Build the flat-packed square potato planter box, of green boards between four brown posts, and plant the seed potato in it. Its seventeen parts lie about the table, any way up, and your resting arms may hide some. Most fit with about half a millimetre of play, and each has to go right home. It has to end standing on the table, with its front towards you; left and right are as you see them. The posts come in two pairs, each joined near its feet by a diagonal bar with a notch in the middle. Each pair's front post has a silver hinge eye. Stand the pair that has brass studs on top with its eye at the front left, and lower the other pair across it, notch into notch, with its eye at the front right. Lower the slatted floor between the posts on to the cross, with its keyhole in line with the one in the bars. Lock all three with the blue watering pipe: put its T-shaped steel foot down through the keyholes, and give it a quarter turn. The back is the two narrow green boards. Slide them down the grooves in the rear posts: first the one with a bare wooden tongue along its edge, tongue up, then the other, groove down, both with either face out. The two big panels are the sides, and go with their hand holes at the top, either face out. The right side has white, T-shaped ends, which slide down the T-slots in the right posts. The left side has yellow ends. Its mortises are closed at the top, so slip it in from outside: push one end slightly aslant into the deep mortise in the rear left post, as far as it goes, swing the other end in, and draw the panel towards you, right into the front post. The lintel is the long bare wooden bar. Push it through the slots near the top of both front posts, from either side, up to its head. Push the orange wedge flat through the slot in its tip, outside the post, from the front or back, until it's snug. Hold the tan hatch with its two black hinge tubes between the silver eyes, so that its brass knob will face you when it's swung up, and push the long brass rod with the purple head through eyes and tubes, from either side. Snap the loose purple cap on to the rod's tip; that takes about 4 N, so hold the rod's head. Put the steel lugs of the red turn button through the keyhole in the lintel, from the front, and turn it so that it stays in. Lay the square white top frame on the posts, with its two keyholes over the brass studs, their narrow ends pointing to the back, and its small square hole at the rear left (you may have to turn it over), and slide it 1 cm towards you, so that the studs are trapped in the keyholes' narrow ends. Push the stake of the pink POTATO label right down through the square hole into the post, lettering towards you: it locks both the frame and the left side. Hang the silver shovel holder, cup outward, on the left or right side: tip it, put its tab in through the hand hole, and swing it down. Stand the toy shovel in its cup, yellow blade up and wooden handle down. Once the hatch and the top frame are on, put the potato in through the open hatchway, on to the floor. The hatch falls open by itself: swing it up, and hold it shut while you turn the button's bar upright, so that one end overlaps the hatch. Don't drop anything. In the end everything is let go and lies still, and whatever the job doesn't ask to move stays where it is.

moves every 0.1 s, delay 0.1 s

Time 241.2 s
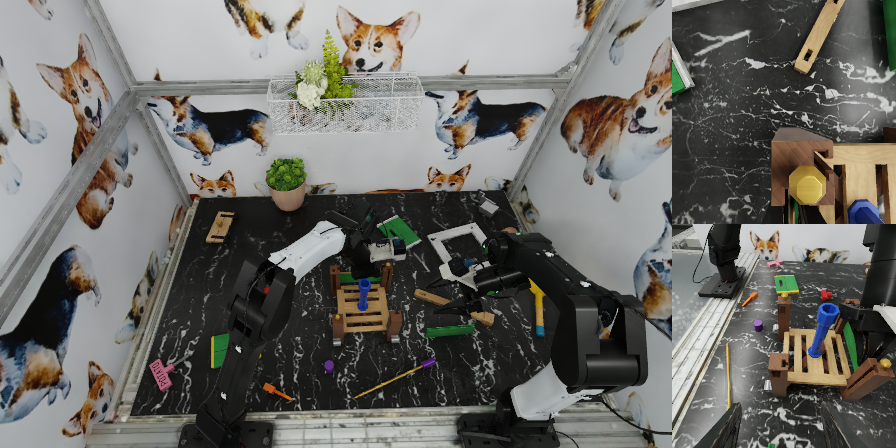C549 R552676343410542489488499599059 L528701374550586501506498400008

L500510500
L500511500
L500511500
L501512499
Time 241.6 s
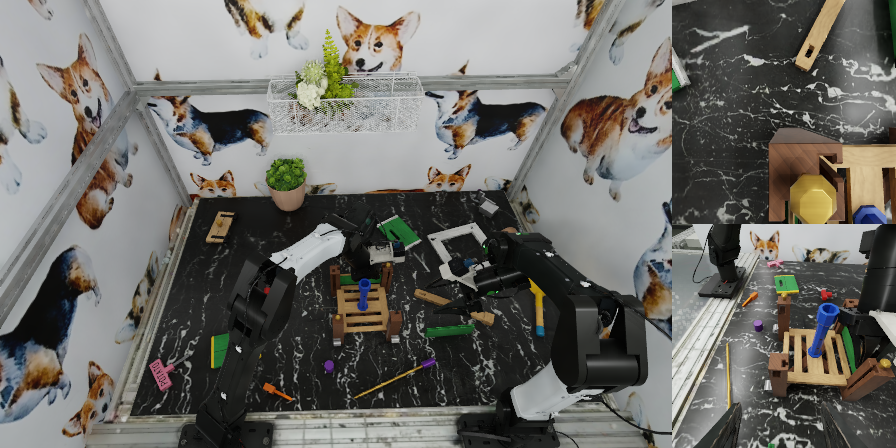C549 R552676343410542489488499599059 L527703374550586501506498400008

L501509499
L501506499
L500503500
L500503500
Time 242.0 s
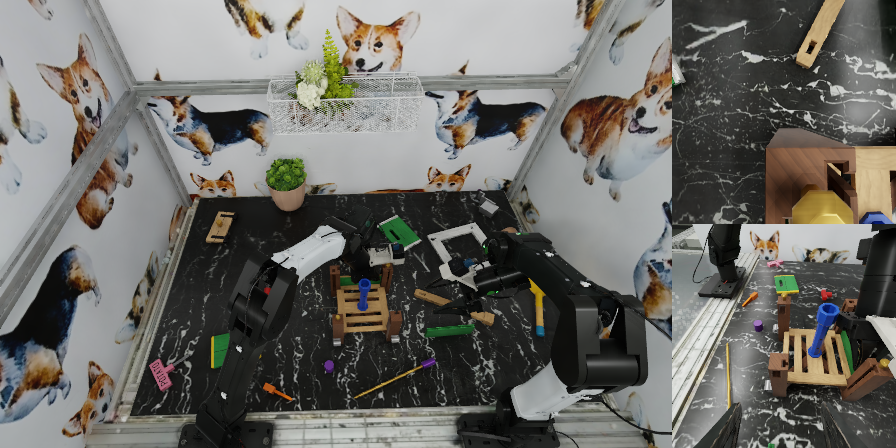C549 R552676343410542489488499599059 L527705374551586501506498400008

L500503500
L500503500
L500503500
L500503500
L500503499
L500503499
L500503499
L500503500
L500503500
L500503500
L499501500
L499500501
L499500501500500500514
L499500500500500500511
L500500500499500500509
L500495500
L501491501
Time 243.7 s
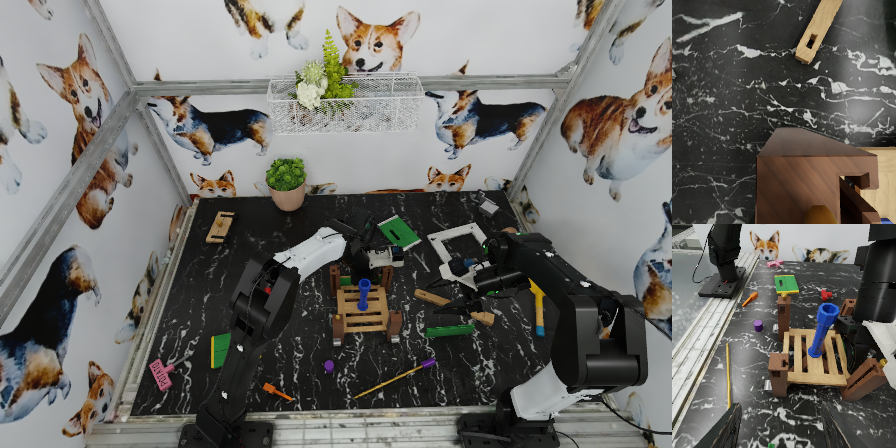C549 R552676343410542489488499599059 L527708374550587500506497400019

L501489502
L501489502
L501490501
L500493500
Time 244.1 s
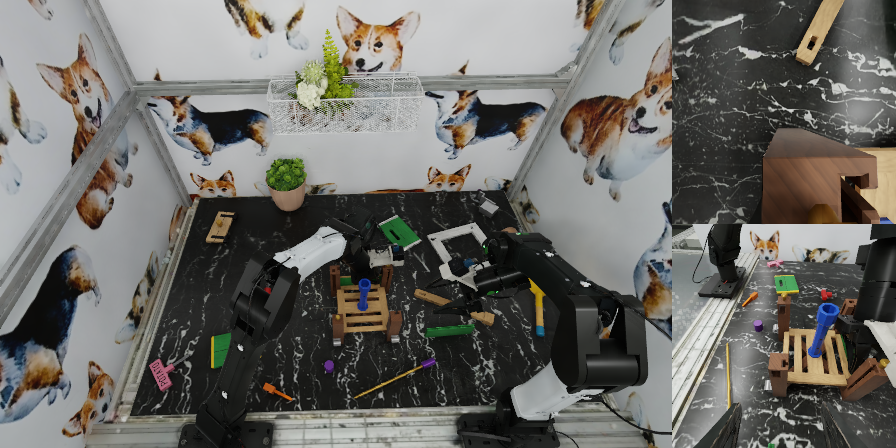C549 R552676343410542489488499599059 L528707374550587500506497400019

L499496499
L500496500
L500495500
L500495501
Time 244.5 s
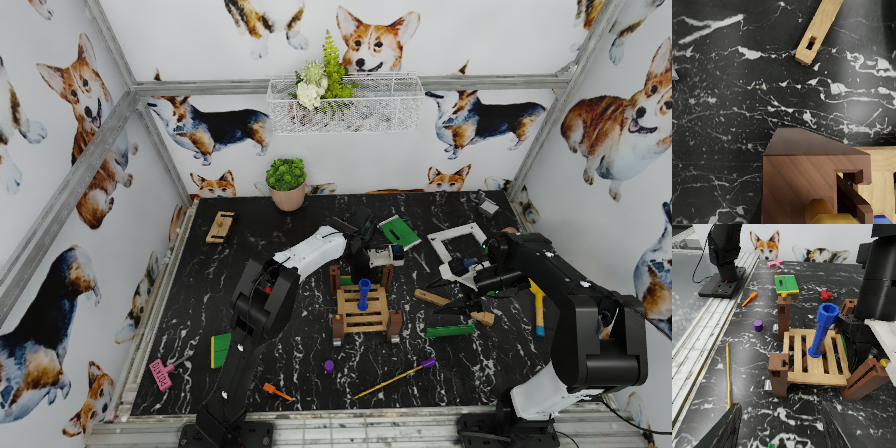C549 R552676343410542489488499599059 L527707374550587500506497400019

L500496501
L500496501
L500496501
L500496502
L500496501
L500496501
R507507499501500492490 L493485501
R515515499502501484490 L487475501
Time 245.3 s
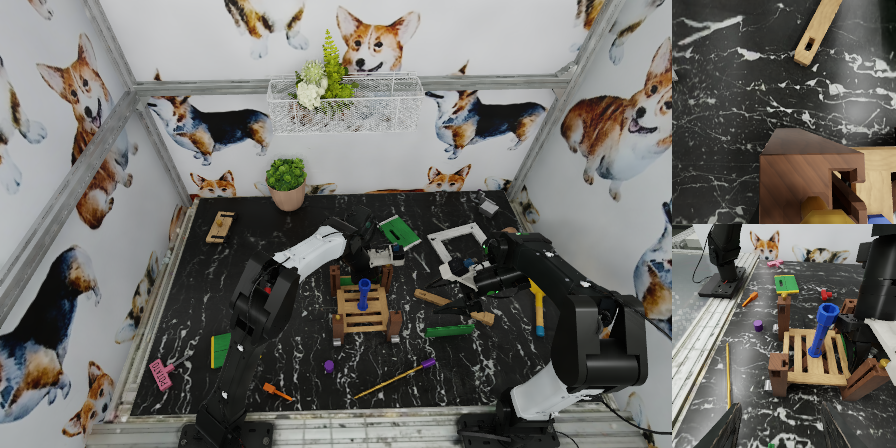C549 R552676343410543489487499599057 L527706374550587500506496400019

R520520499503501478486 L480465500
R523520500504501475491 L477460499
R520516500503501479495 L481468496
R522518500503502477492 L488484494
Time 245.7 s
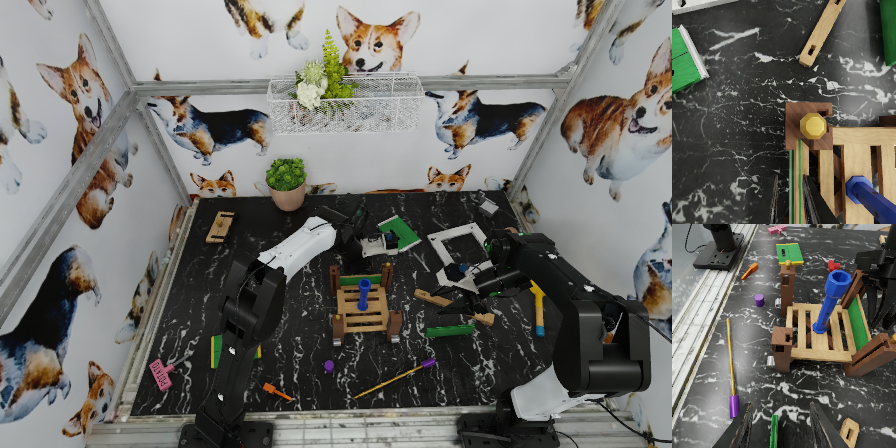C549 R557682343419558489486500599042 L522695376552586503507499400019

R524520501504502475492 L494499492498502502500
R527522501505502472491 L497507492497502502500
R529523501505502471495 L498508494498501502500
R529524501505502470494 L499508495498501502500
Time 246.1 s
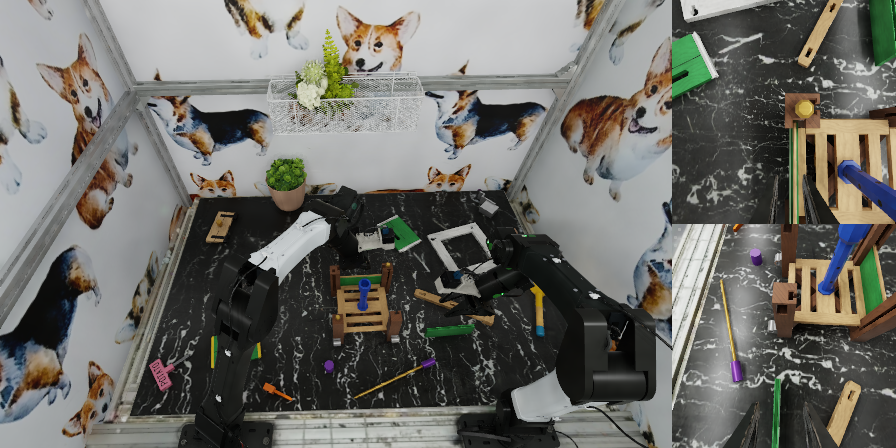C549 R563687343434575491488501599032 L520690376552585503507499400019

R529524502505502470500 L499508495
R530524503505502470500 L499508495
R531523504506502470500 L499507496
R530521505506502471500 L500505497
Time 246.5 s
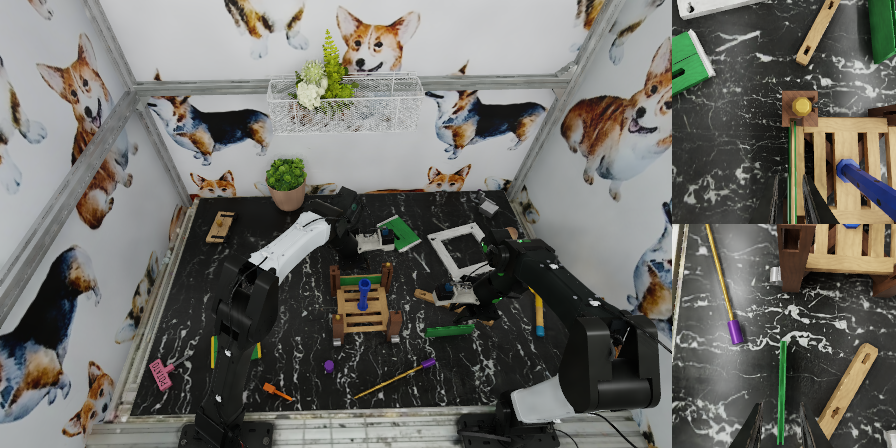C549 R570695342457590492488503599028 L520691375551586502506499400019

R527517505507502474500 L500503499
R524512507507502477500 L501502499
R518506507506503484500 L501502500
R515504508506502487500 L500502500
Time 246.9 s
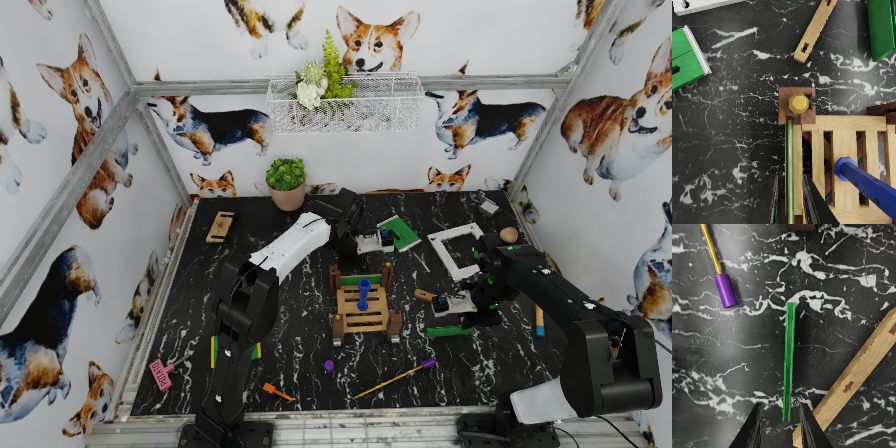C549 R577701341479598494488504599028 L520692374551586501506498400019

R513504507506502489500 L500502501
R512505505505501489500 L500502501
R511504505505501489500 L500502501
R510503505505501489500 L500502501
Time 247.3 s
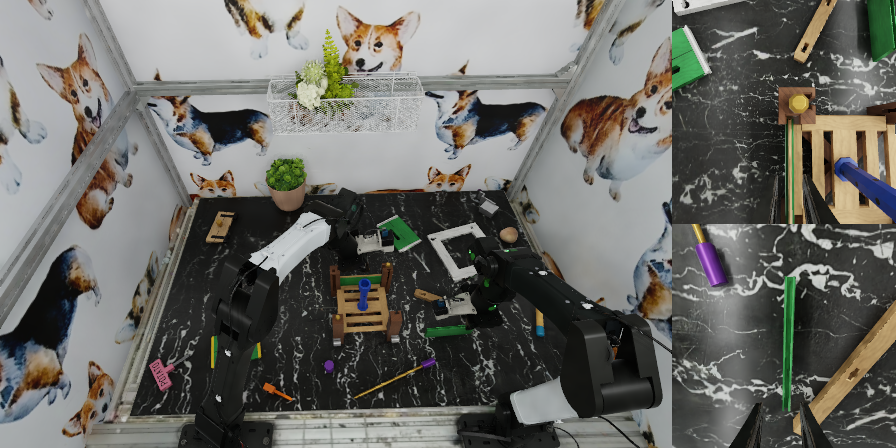C549 R580703341489599496489503599028 L520692374551586501506498400019

R510503505505501490500
R509502505505501492500
R507500505504501494500
R504499505504501496500
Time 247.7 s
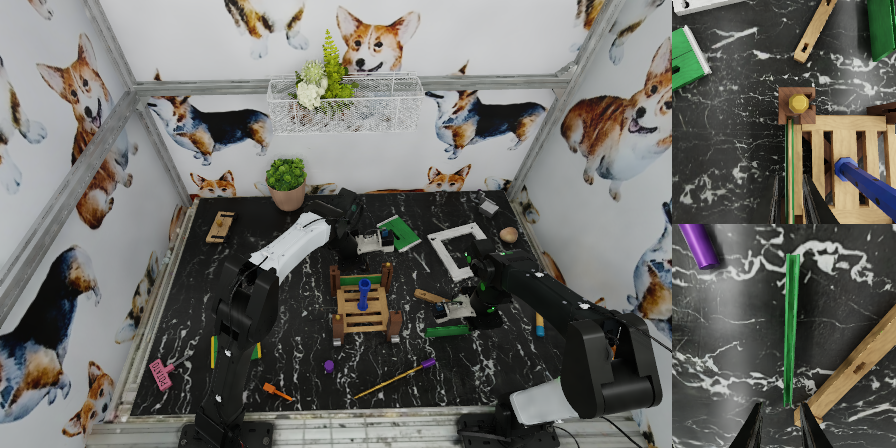C549 R582705341497600497489503599028 L520692374551586501506498400019

R502498505504501497500
R502498505504501498500
R501498504504501498500
R501498503503500499500
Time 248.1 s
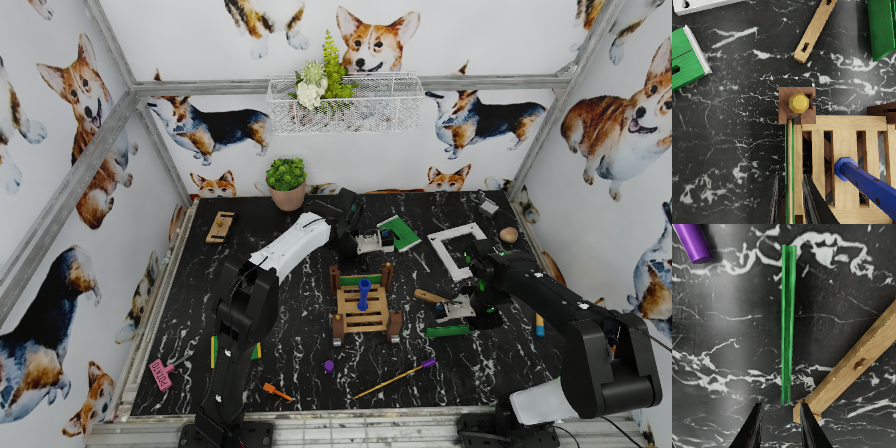C549 R583705342499600498490502599028 L519692374551586501506498400019

R501497503
R500498502
hold
hold
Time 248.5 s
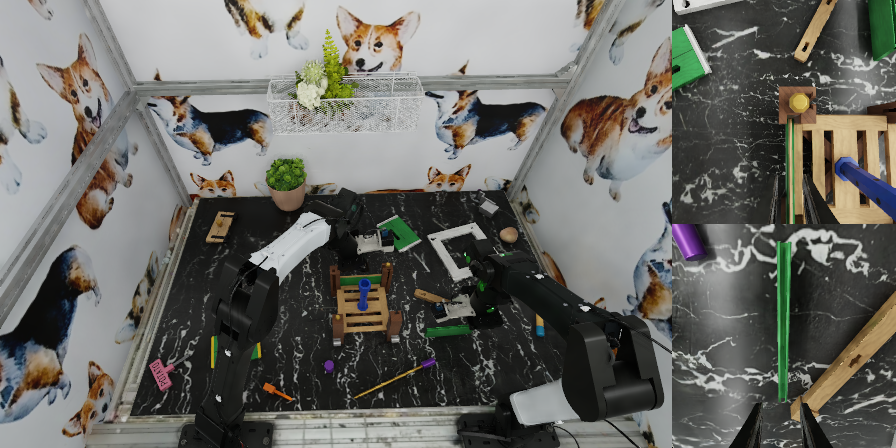C549 R583705342500600500490500600028 L519692375551586502506498400019

hold
hold
hold
R501511501
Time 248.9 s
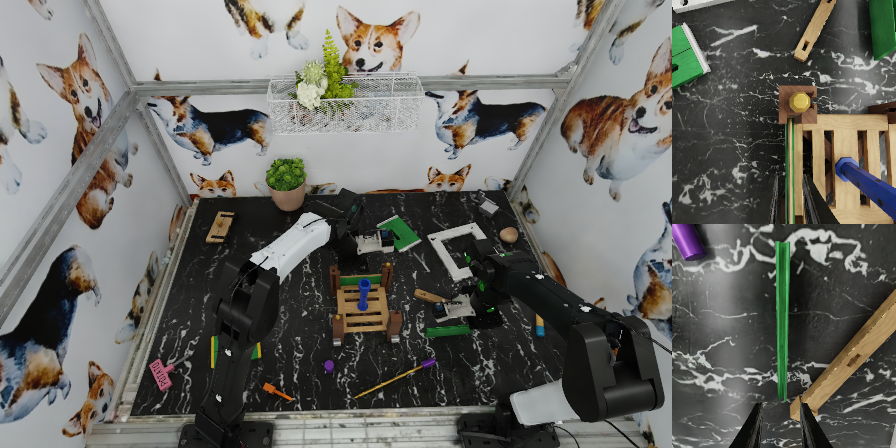C549 R583705342500600500490500600028 L519692374551586501506498400019

R501521501
R501524500
R501523501
R501522504
R501517503
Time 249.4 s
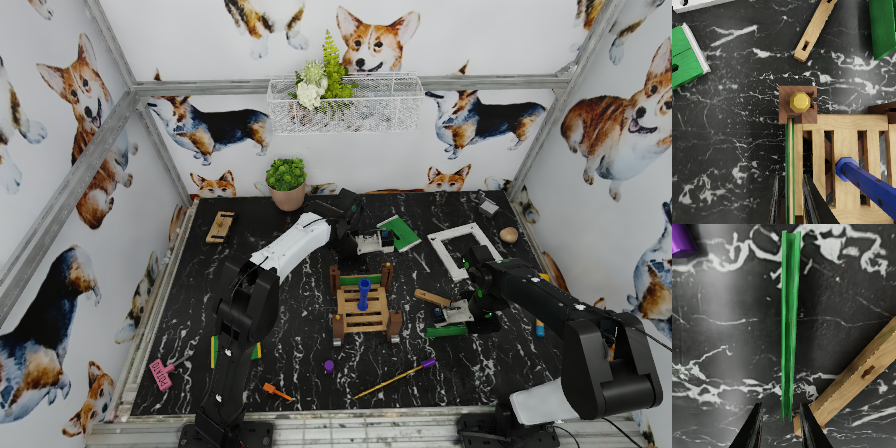C549 R583710342500600500490500600028 L519692375551586501506498400019

R500517502
R500516501
R501517500
R501514499
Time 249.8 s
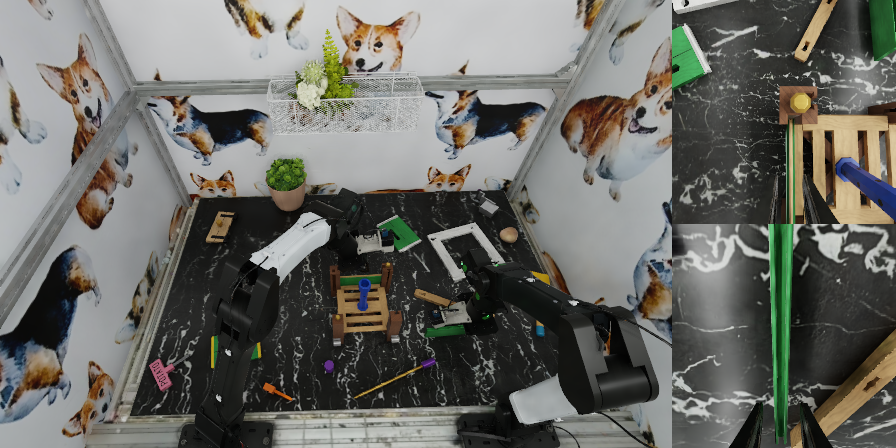C549 R583714343500600501490499599028 L519692375551586501506498400019

R501513499
R501513499
R501515498
R501515498
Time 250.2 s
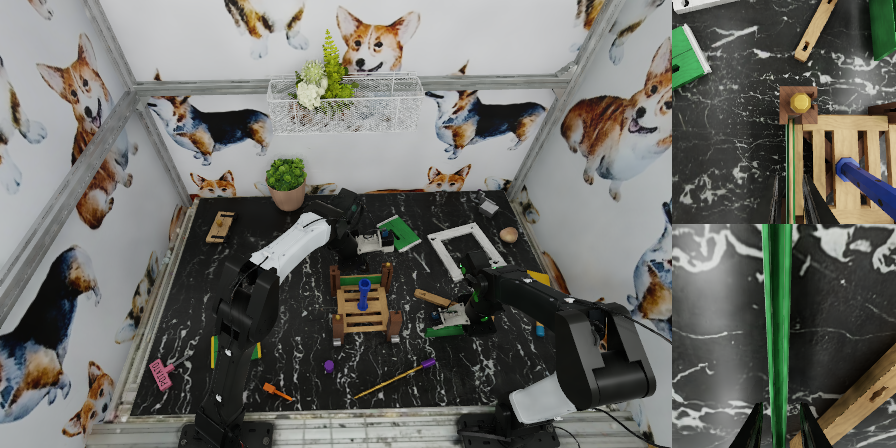C549 R583716343499600502490498599028 L519692375551586501506498400019

R501512498
R501509498
R501507497
R501507497
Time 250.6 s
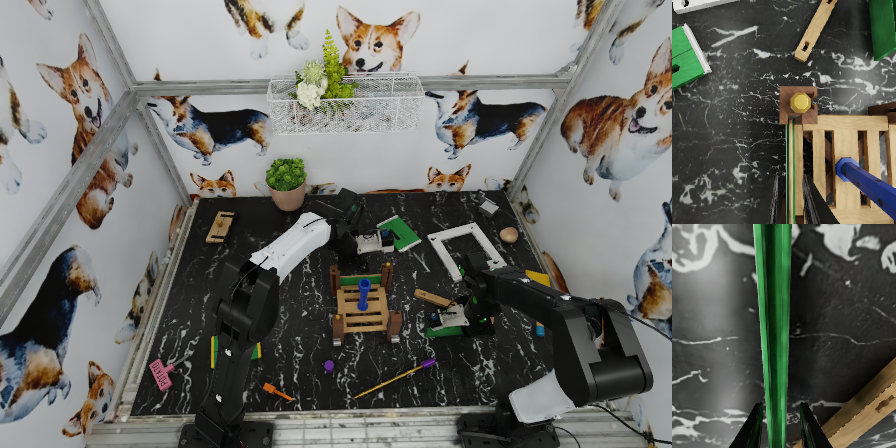C549 R583718343499600502490498599028 L519692375551586501506498400019

R501507496497501500500
R501506496497501500500
R501503497
hold
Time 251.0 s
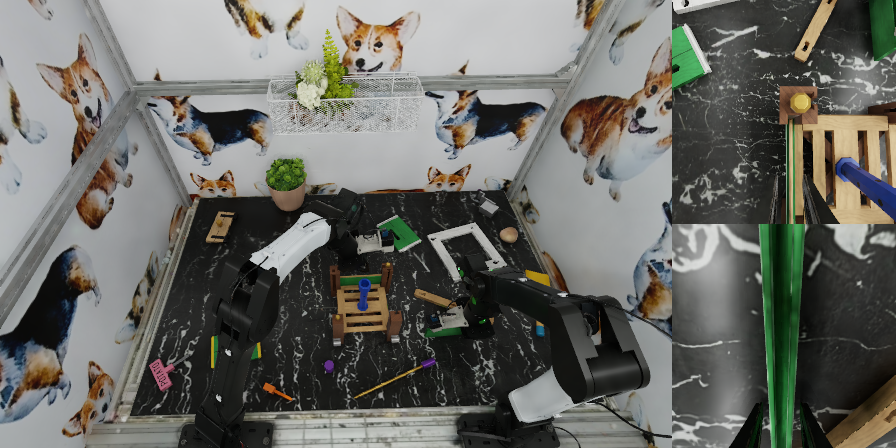C549 R583719343500600500490500600028 L519692375551586501506498400019

hold
hold
R500500500500500500473
R500500500500500500473
R500496500500500500490
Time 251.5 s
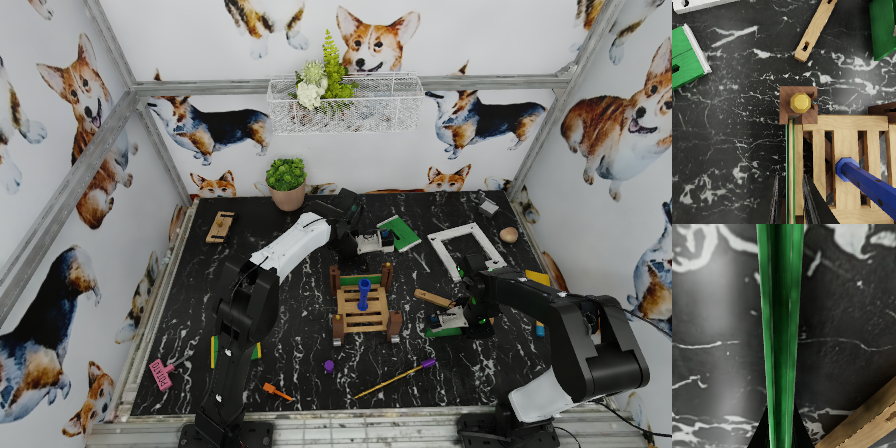C549 R583719343500600500490500600009 L519692375551586501506498400019

R500492500500500500494
R500478500500500500494
R500465500500500500494
R499466502
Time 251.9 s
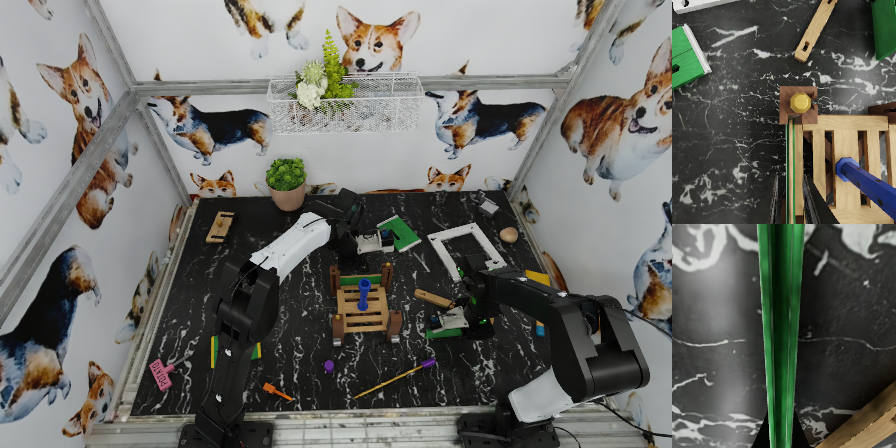C549 R583718342500600499490501599008 L519692375551586501506498400019

R499475502
R500487497
R501492497
R500492500
